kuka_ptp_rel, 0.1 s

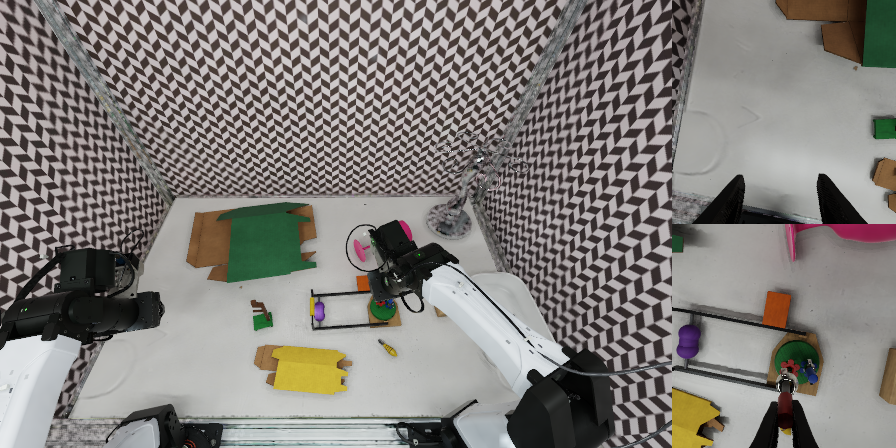R joints 27 83 69 -55 3 11, 295 -165 145, 33 11 -94, 27 -96 -2, 11. L joints 11 57 63 -71 -1 -1, 212 350 197, 39 9 -92, 21 -98 0, 51. Camera -42 -53 797, 64 0 -77, 0 -100 -1

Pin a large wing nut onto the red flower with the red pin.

R: PTP_REL {A1 0.02, A2 0.05, A3 -0.13, A4 0.11, A5 0.03, A6 -0.03}
R: GRIP(0.0)
L: GRIP(50.1)
